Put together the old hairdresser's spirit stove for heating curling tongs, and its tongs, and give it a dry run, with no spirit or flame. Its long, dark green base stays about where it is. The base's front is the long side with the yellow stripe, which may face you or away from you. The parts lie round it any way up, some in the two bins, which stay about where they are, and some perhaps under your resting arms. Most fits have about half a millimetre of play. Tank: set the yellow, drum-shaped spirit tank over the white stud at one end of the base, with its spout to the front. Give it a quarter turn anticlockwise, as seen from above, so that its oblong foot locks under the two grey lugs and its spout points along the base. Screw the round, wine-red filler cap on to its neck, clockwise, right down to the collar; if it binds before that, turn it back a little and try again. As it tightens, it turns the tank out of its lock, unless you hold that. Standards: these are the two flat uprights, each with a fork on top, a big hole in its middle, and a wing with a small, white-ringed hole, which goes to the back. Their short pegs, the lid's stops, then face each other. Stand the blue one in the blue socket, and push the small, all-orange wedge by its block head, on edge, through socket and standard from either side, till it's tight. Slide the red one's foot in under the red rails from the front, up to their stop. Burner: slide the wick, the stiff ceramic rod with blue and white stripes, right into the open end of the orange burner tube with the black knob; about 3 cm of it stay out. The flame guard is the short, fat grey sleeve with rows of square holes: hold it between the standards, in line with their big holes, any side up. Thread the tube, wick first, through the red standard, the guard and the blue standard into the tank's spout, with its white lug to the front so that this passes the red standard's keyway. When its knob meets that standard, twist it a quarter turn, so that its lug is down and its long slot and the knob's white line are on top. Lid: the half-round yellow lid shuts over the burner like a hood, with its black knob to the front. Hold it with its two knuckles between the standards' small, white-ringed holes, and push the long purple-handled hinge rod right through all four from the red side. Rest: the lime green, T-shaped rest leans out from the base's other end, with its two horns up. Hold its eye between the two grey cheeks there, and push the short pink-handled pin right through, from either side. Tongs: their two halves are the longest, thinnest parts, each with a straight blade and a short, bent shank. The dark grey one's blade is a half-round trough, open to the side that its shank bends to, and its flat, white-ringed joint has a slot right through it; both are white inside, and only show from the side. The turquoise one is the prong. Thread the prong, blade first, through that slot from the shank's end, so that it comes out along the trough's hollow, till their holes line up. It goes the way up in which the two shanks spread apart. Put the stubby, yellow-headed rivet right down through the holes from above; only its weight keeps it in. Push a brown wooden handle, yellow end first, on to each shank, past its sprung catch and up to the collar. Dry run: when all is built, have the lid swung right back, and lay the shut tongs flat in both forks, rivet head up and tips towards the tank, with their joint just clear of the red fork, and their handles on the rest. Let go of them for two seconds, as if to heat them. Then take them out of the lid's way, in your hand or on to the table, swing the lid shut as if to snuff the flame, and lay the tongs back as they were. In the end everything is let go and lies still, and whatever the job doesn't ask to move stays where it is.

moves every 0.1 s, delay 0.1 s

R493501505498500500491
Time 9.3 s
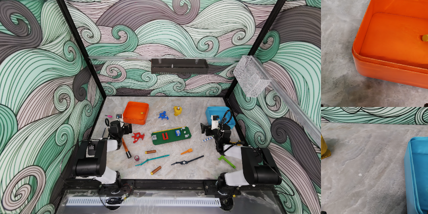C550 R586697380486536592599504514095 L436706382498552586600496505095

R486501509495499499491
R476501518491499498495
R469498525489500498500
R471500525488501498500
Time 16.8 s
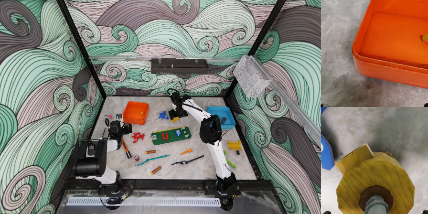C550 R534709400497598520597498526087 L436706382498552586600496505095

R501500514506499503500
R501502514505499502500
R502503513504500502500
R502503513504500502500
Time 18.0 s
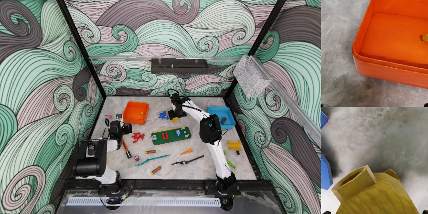C550 R533713403495597525596499526087 L436706382498552586600496505095

R499495507
R500495508
R500495508
R500495508
R499496506
R500498504
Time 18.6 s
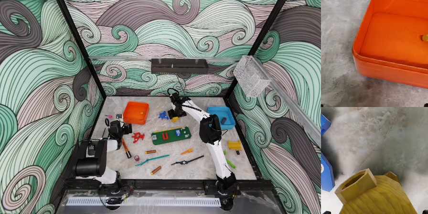C550 R532712404494596526597499526087 L436706382498552586600496505095

R501500502
R502501501
R502500501
hold
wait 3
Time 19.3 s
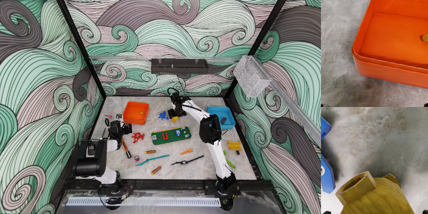C550 R532712405494596526597499526087 L436706382498552586600496505095

hold
R500500500500500500460
R500501500500500500460
R500500500500500500460
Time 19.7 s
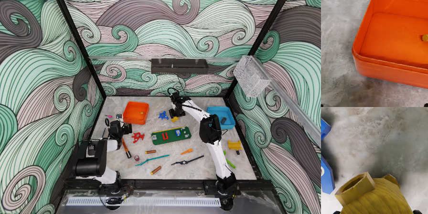C550 R532712405494596527597499526065 L436706382498552586600496505095

R500500500500500500460
R500500500500500500460
R500501500500500500460
hold
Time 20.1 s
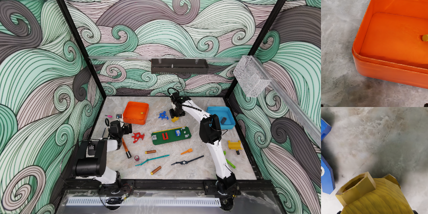C550 R532712405494596527597499526062 L436706382498552586600496505095

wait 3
R500497499
R499493499
R502482493500502500490
R504471487500505500490
R511461473500512500490
R517452459500518501490
R521449454502521501490
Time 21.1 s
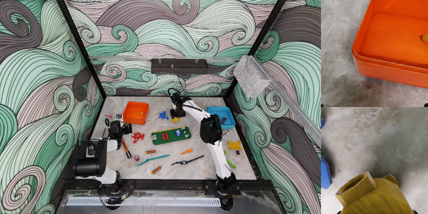C550 R535711401496597524598499519062 L436706382498552586600496505095

R519448458504522502490
R512458468505519502490
R513469467504519501490
R516476465503520500490
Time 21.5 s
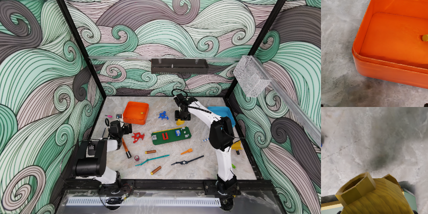C550 R541701389500597524600500499062 L436706382498552586600496505095

R516478467503518500490
R513477472505517501490
R511479477506515501490
R510484479505513500490
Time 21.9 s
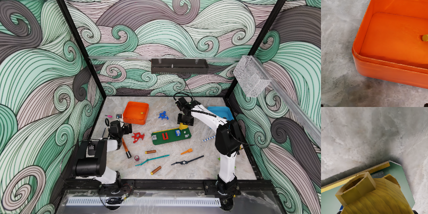C550 R546699378505597522598500481062 L436706382498552586600496505095

R507486485505510500490
R504489491505507500490
R503490494506505500490
R502491495506503500490
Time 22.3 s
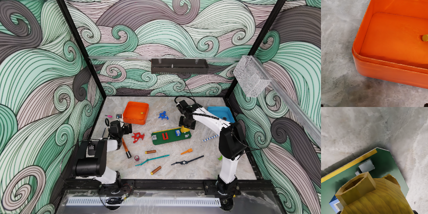C550 R548700373507597521596499471062 L436706382498552586600496505095

R502491496506502500490
R501489498506502500490
R500489500506501500490
R500490500505500500490
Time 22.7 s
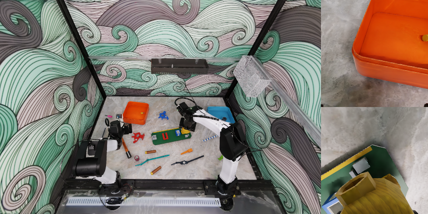C550 R549703372508597522595499468062 L436706382498552586600496505095

R499489500505499500490
R500487500505499500490
R499485500505499500490
R500484499505499499490
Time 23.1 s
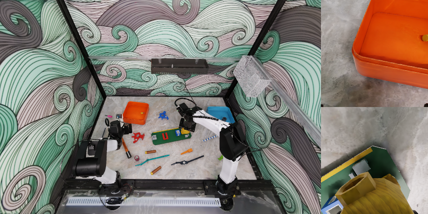C550 R549704372508597522595500468062 L436706382498552586600496505095

R500484499504499499490
R500484499504499499490
R500486499504500499490
R501490499
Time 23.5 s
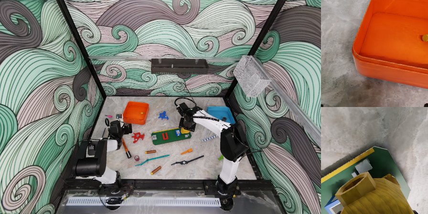C550 R548702372507597525595501468062 L436706382498552586600496505095

R502496499
R502500499
hold
hold
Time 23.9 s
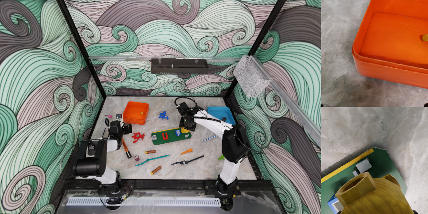C550 R549700372508596527595501468062 L436706382498552586600496505095

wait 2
R500504502
R500507502
R500508503
R501511504499499501490
R501514504
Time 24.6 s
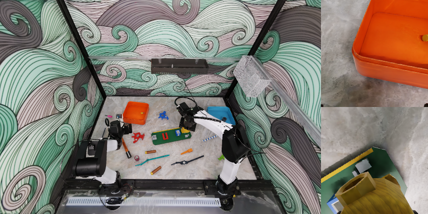C550 R549700372508596527595501468062 L436706382498552586600496505095

R501515503
R500514502
R500512502
R500511502
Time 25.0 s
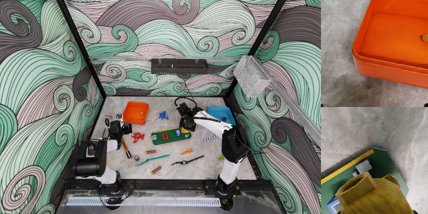C550 R548701372508596527595501468062 L436706382498552586600496505095

R500511502
R500510501
R500509500
R499506499
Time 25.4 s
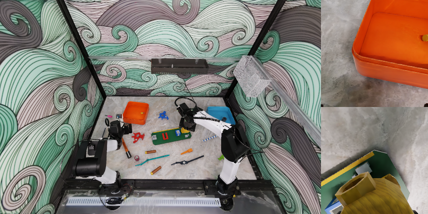C550 R549703373508596527595501469062 L436706382498552586600496505095

R499502499
hold
hold
hold
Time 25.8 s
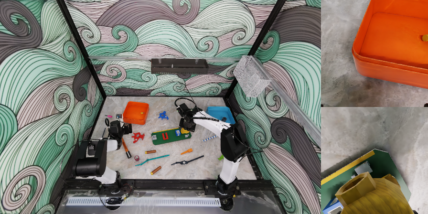C550 R549704373507596526595501469062 L436706382498552586600496505095

hold
R499500499
R497499499
R496501498500499500490
R495502498
R496504498
R497506498
R498507498
R497508499
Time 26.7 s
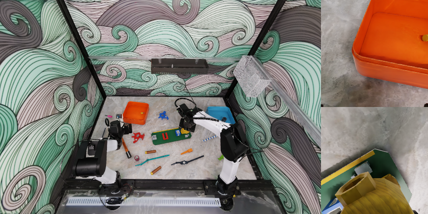C550 R549704373507596526595501469062 L436706382498552586600496505095

R497508500
R497509500
R497508499
R497509499
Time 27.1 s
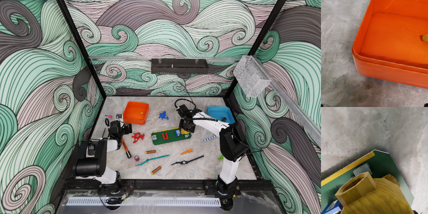C550 R549707373507596526595501469062 L436706382498552586600496505095

R497508499
R499506499
R500505500500501500490
R500500500
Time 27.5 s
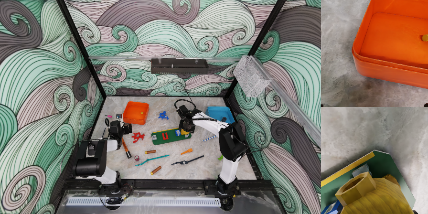C550 R549708373507596526595501469062 L436706382498552586600496505095

R500500500
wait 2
R499499500500500501504
R499497499501499501500
R499497499501494501500
R499498499501489501500
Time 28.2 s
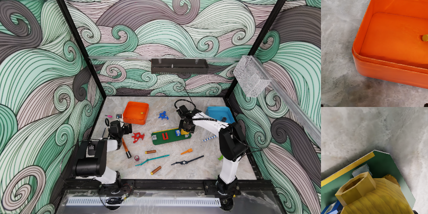C550 R549708373507596526595501470062 L436706382498552586600496505095

R498498499501482501500
R498498500501477500500
R498498500501474500500
R498498500501472500500
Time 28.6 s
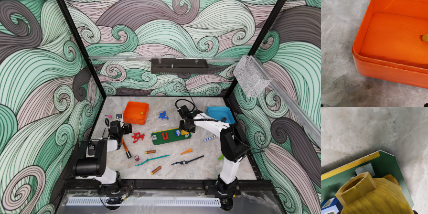C550 R548708373504596527599500485062 L436706382498552586600496505095

R498498499501471500500
R498498499501470500500
R498498499501470500500
R498498499501470501500
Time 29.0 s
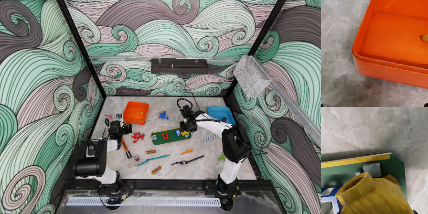C550 R548708373497596527599500511062 L436706382498552586600496505095

R497498500500469501500
R496498501500469500500
R496498500501469500500
R497498501501469500500
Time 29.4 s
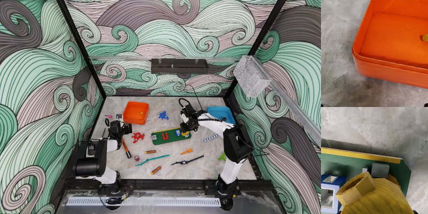C550 R548708373490596525592500538062 L436706382498552586600496505095

R497498501501469500500
R497498501501469500500
R497498500501469500500
R497498500501470500500
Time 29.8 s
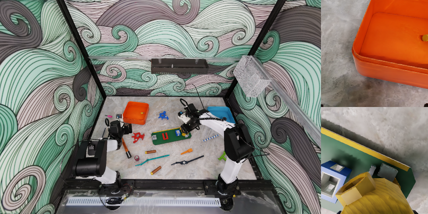C550 R548708373483596521578500563062 L436706382498552586600496505095

R497498500501470500500
R497498500500470500500
R497498500500469500500
R497498500500469500500
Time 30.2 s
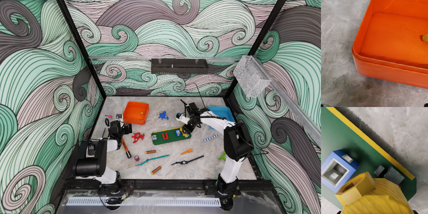C550 R548708372478596516558499582062 L436706382498552586600496505095

R497498500501472500500
R497498500501476500500
R498500499501483500500
R499501498500490500500
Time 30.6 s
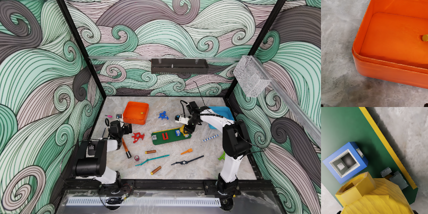C550 R548708372476596511536499593062 L436706382498552586600496505095

R499501498500495500500
R499501499499497500500
R499501499
R499501499
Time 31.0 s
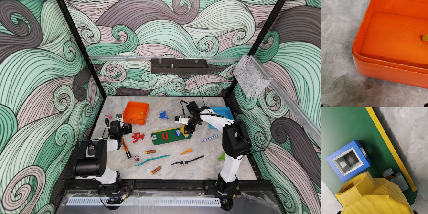C550 R548708372475596510531498595062 L436706382498552586600496505095

R499501499
hold
R499501499
hold
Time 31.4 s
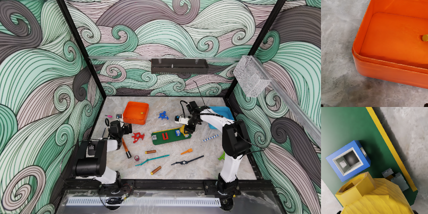C550 R548708372476597509531499595062 L436706382498552586600496505095

hold
hold
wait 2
R499501499500498500514 L506494501499501500467
R500501499500498500514 L511488502498503501467
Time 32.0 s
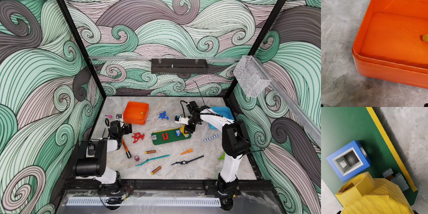C550 R548708372475596509530499595064 L436706382498552585600496505087

R500497499500500500510 L522479505497505501482
R501491499500503501500 L530470508497507502500
R501488500500504501500 L531473507496507502500
R503481500500505501500 L533482504493507502500
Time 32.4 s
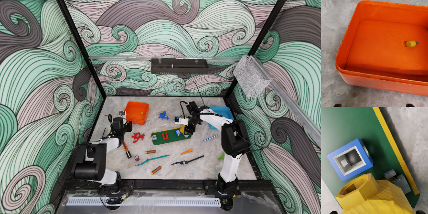C550 R548709372476597508526499597075 L443699385503552585600497498061

R504474499501505501500 L535490502490507503500
R506469498501505501500 L538491502490508503500
R506472498501505501500 L526495501492505503500
R507471498501505501500 L526503501491506503500
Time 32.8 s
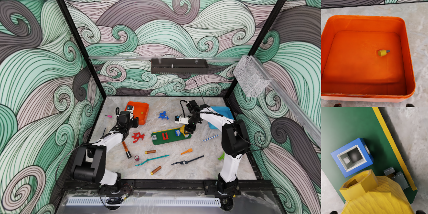C550 R548706372476597507526500596075 L456692388511556582599499487061

R506471498502505501500 L529510501489506504500
R506470497502505502500 L540507505489509504500
R505473497502505502500 L530503503492507503500
R504477498502505502500 L528506503492507503500
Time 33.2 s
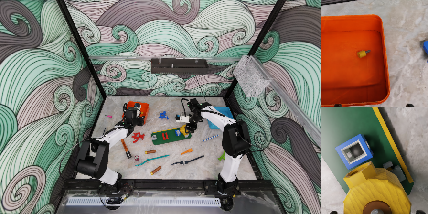C550 R549703372476597506527500596075 L467692390516562577598501479061

R503481499502505502500 L530511503491507503500
R502483499502504502500 L539514505491509504500
R502483499503504502500 L531511502493507503500
R502483500503505502500 L529513502493507503500
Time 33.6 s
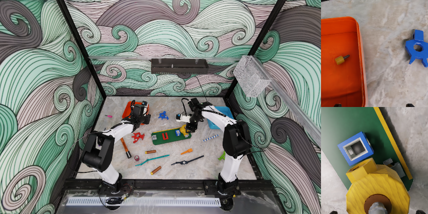C550 R550701371477597506527501596075 L478694393521567571596502471061

R502484500503504502500 L529516503493507503500
R501490500501504501500 L536519507492509503500
R500497500 L529517502493508503500
L524518500494507503500
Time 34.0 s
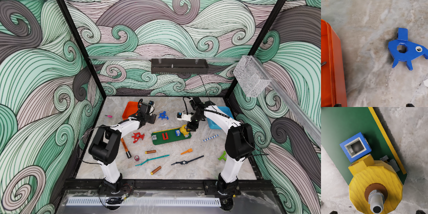C550 R550697371475596510529498596075 L487698395524571566593502464061

R499502500 L520518499495507503500
R499502500 L521519501495507502500
R499502500 L520518500495507502500
R499502500 L517515499496506502500
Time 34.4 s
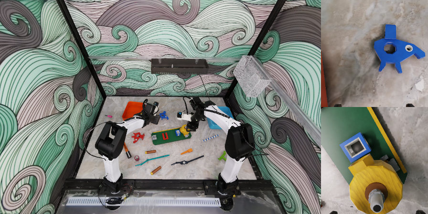C550 R550697371475596509531499595075 L493703396526574562591502459061

R499502500 L514510499497505501500
R499502500 L512509498497504501500
R500502501 L510509498497504501500
R500502501 L510510498497504501500
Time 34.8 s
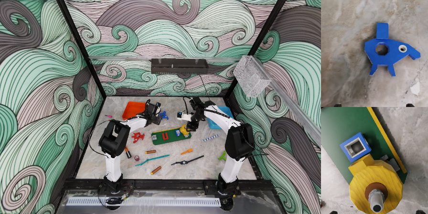C550 R550697371475596509531499595075 L497706397527576560590502457061

R500502501 L510511498497504501500
R500502500 L510511498497504501500
R500503500 L509509497498504501500
R500503500 L507506498498503501500
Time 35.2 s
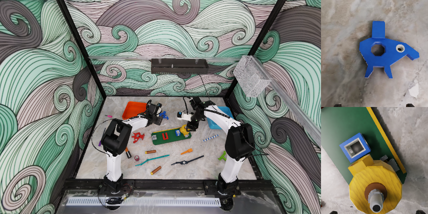C550 R550696371475596510531499595075 L498708397528577558590502455061

R500502500 L506504498499503501500
R500502500 L505503498
R500502500 L504503497
L505503497
